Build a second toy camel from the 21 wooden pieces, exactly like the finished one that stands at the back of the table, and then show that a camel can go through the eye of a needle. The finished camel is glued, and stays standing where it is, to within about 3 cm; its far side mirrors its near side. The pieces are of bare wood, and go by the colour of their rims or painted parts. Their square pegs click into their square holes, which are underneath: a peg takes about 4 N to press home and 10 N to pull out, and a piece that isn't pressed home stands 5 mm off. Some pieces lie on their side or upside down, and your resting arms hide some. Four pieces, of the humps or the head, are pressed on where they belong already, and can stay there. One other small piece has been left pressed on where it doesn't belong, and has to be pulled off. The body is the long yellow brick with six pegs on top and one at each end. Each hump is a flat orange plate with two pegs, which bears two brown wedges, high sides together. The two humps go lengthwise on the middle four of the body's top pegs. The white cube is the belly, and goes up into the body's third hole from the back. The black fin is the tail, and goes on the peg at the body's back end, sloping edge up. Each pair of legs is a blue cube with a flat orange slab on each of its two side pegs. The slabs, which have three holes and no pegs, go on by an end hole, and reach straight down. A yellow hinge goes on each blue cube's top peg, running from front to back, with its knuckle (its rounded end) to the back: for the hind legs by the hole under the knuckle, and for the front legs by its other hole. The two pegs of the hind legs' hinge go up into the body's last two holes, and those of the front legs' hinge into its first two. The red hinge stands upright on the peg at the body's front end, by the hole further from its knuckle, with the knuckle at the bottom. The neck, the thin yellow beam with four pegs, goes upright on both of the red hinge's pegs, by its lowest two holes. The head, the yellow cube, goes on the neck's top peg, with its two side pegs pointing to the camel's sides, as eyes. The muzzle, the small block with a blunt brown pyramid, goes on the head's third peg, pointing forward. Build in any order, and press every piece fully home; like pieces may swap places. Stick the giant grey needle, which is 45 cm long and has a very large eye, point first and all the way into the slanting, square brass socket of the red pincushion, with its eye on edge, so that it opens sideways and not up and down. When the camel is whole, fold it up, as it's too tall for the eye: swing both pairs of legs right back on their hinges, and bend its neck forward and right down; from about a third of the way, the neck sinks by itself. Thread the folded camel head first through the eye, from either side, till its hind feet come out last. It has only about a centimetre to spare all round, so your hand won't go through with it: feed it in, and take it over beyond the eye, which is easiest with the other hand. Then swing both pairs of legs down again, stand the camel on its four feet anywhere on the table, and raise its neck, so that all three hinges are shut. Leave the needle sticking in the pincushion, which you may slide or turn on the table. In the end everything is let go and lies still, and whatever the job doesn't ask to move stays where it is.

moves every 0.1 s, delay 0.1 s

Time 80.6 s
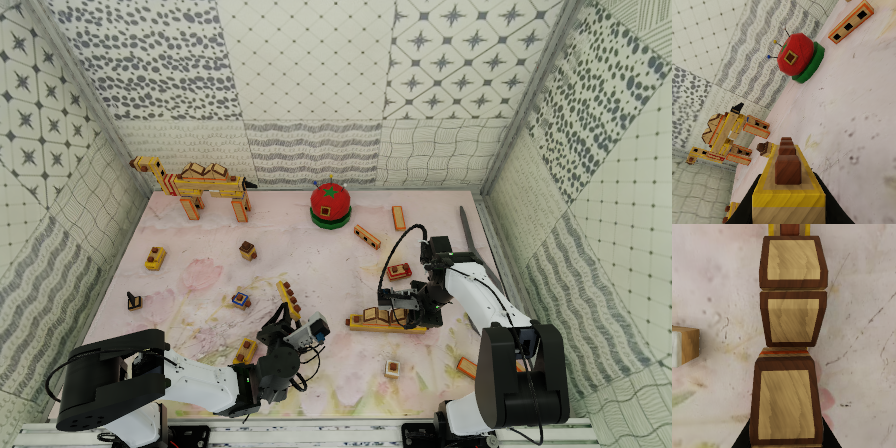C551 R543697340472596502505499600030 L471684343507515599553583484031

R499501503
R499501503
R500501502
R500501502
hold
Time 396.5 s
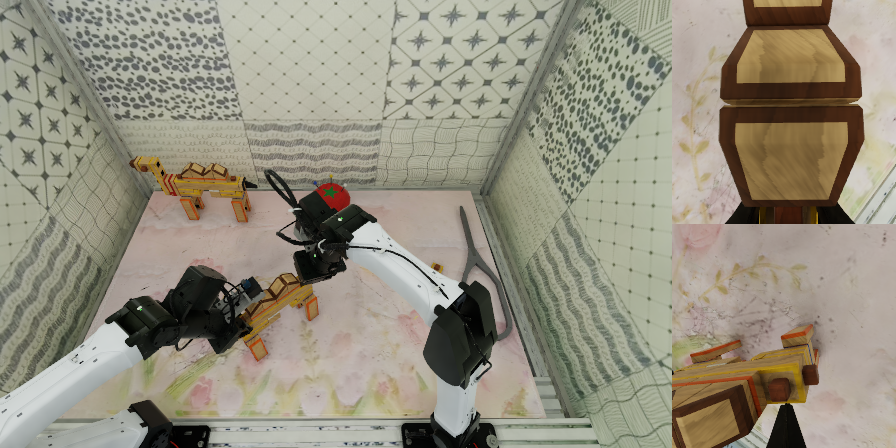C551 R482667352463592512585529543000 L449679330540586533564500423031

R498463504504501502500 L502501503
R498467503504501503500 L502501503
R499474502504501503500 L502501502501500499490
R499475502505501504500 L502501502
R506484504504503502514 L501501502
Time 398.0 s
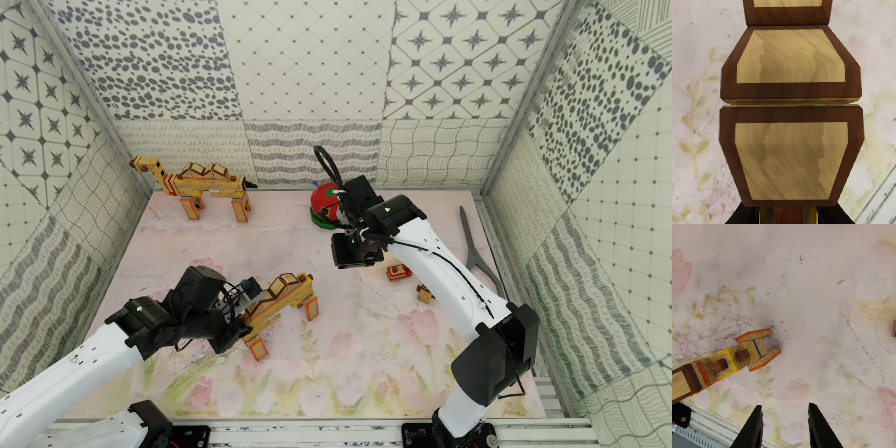C551 R505661359470592526594525521032 L449679330540586533564500423031

R528512514501513496512 L501502501
R530513514501514496512 L501502501
R539516515500516495507 L501502501
R530511513500513496500 L501502501
R530511513501513495512 L501502501
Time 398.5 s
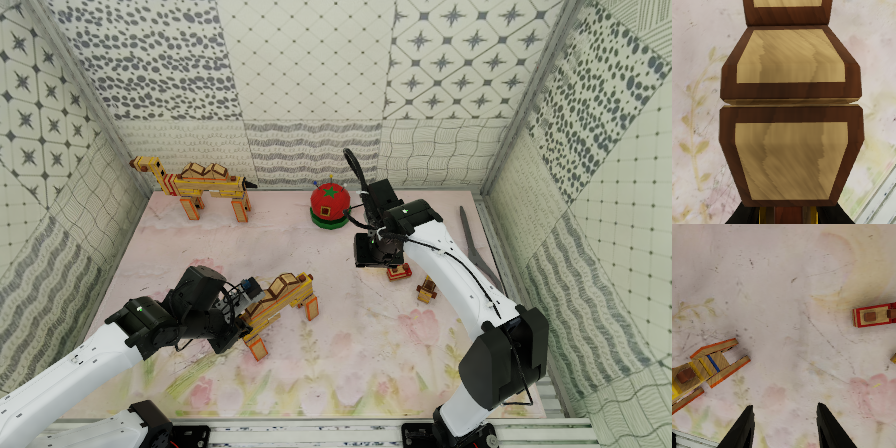C551 R519667362479594528598520506044 L449679330540586533564500423031

R531513513500513495512 L501502501
R540518514499516494507 L501502501
R531513512500513495500 L501502501
R531514512500513495500 L501502501
R532515513500513495500 L501502501
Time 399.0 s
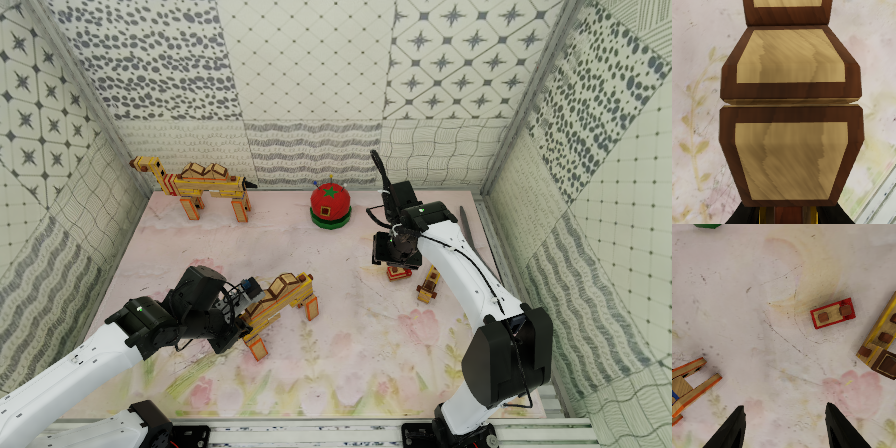C551 R530671365487595529598516492056 L449679330540586533564500423031

R540519515499516494500 L501502501
R532515512499513495500 L501502501
R530518512498512495500 L501502501
R532522513497513495500 L501502501
R540527514496515494500 L501502501
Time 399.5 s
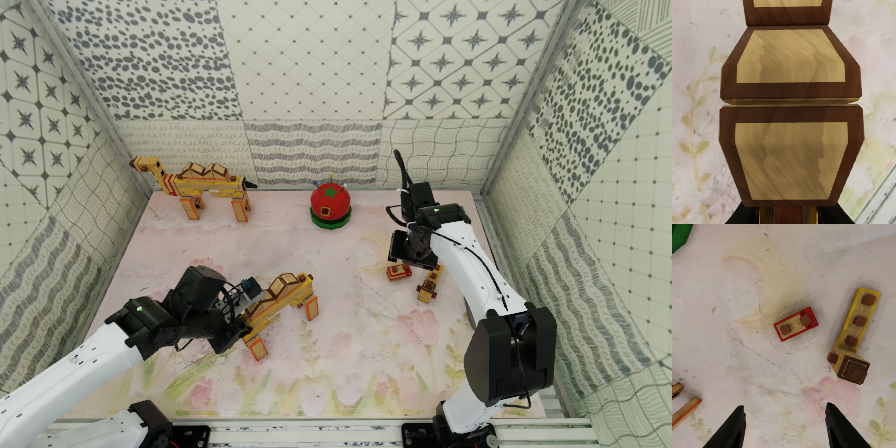C551 R543675369495595531597512478056 L449679330540586533564500423031

R531525512496513494500 L501502501
R531525511496512494500 L501502501
R532525512496513494500 L501502501
R535526512496513495500 L501502501
R535528511495513494500 L501502501
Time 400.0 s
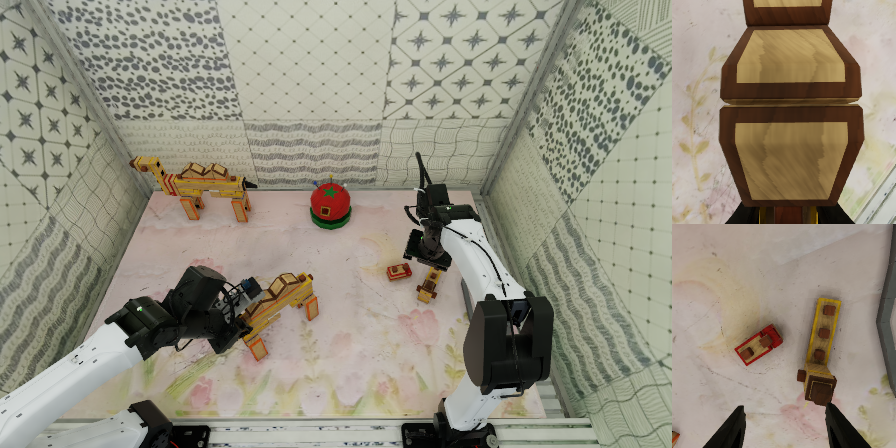C551 R556681373504596528593507464056 L449679330540586533564500423031

R530527510496511495500 L501502501
R526525509496510495500 L501502501
R519520507497508496500 L501502501
R513521505497507497500 L501502501
R510521504497505497500 L501502501
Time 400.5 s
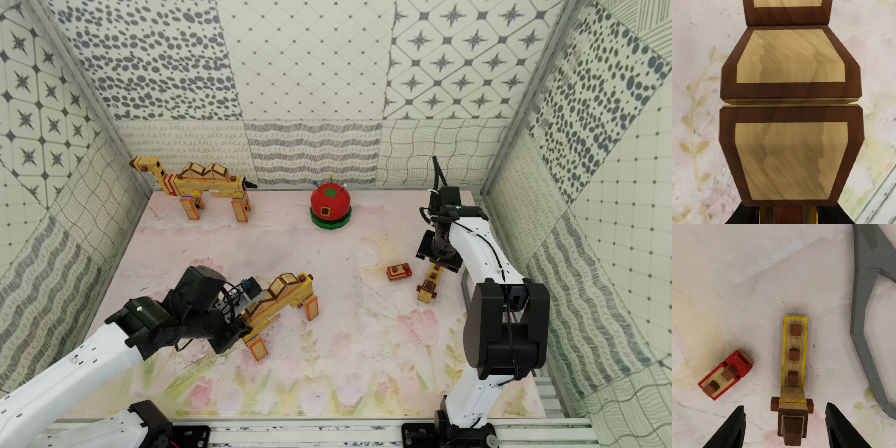C551 R564687375509596525590504456056 L449679330540586533564500423031

R509523504497505497500 L501502501
R509523504497505497500 L501502501
R509520503497505497500 L501502501
R508520503497504498500 L501502501
R507520503497504498500 L501502501
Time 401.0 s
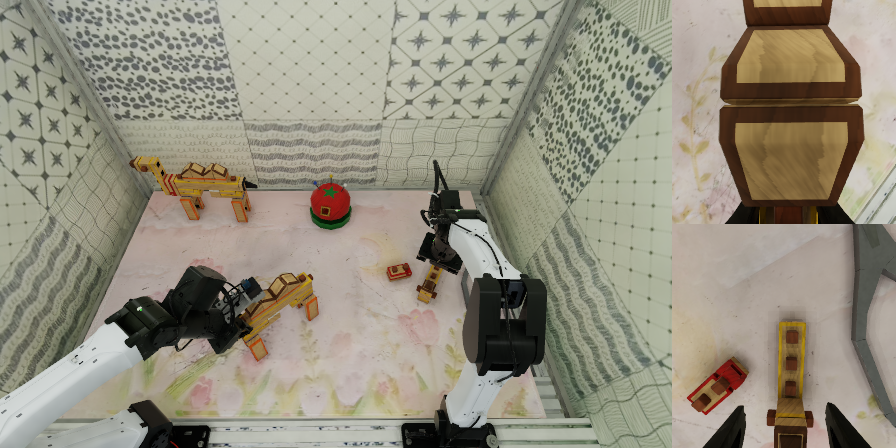C551 R565690376510596525589503454056 L449679330540586533564500423031

R506521502497504498500 L501502501
R505520501497503498500 L501502501
R505517501497503498500 L501502501
R504514501497503498500 L501502501
R504513501497503498500 L501502501
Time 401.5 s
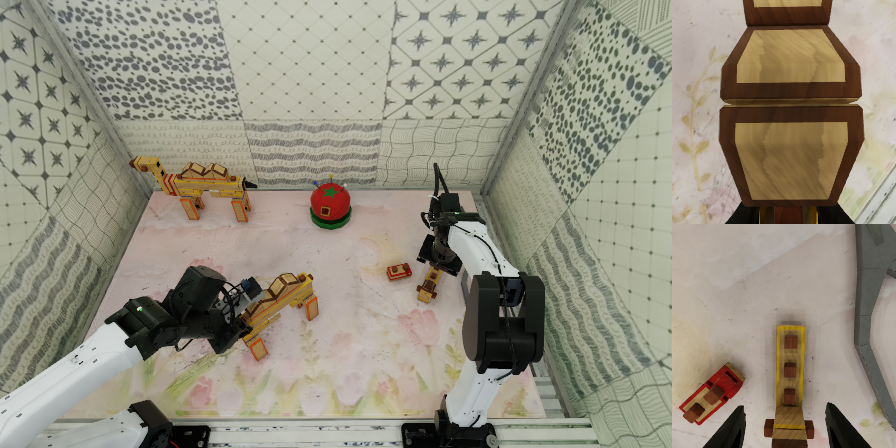C551 R566693376510596525589503454056 L449679330540586533564500423031

R505513500497503498500 L501502501
R504513500497503498500 L501502501
R504513500496503498500 L501502501
R504513499496503498500 L501502501
R504512499496503498500 L501502501
R504512500497503498500 L501502501
R504512500497503498500 L501502501
R504512500497503498500 L501502501
R504512499496503498500 L501502501
R505512499496503498500 L501502501
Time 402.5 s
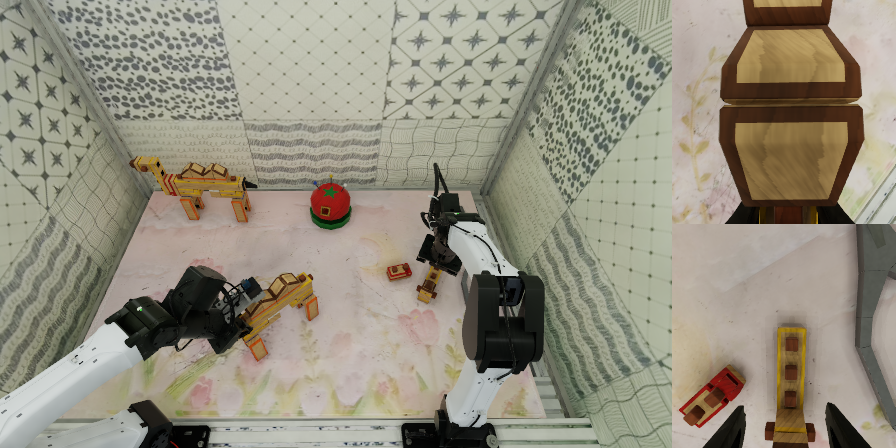C551 R566694377510596525589503454056 L449679330540586533564500423031

R504510499497503498500 L501502501
R504507499498503498500 L501502501
R503506499498503498500 L501502501
R503506499498502498500 L501502501
R503506499498502498500 L501502501
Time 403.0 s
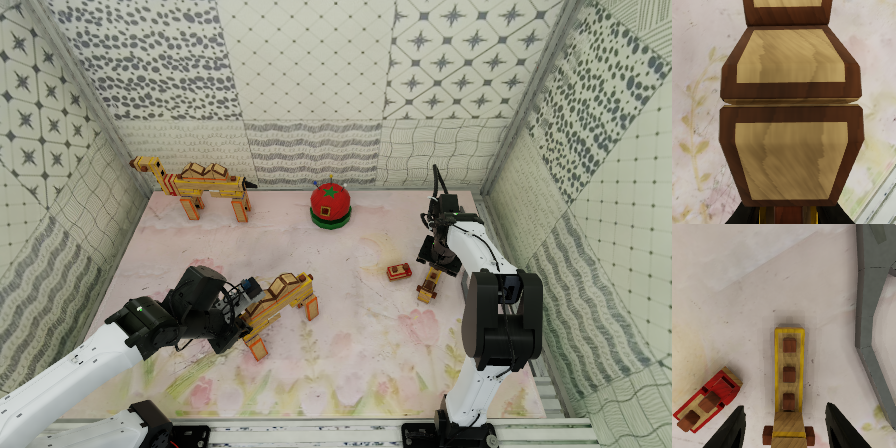C551 R566695377511597524588502453056 L449679330540586533564500423031

R503506499498502498500 L501502501
R503506499498502499500 L501502501
R503506499498502499500 L501502501
R502506499498502499500 L501502501
R502506499498502499500 L501502501
R502506499498502499500 L501502501
R502506500498502499500 L501502501
R503512502499501499500 L501502501
R503518505 L501502501
R504524506 L501502501
R505528507 L501502501
R505521506 L501502501
R505518506 L501502501
